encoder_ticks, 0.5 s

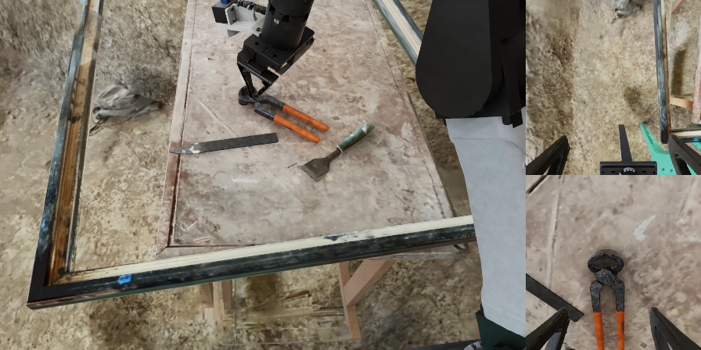R joints 22 135 122 -69 -4 -27, 453 -114 63, 10 12 -99, 75 -66 0, 75. L joints 12 78 98 -85 6 10, 274 354 294, 44 0 -90, 1 -100 1, 93. Camera -16 -19 468, 56 -13 -82, -13 -99 6
2298,3588,3441,1262,2001,1746,75,2189,2932,3161,1083,2113,2167,93

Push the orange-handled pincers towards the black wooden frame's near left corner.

2296,3557,3276,1388,1997,1722,74,2189,2932,3161,1083,2113,2167,93
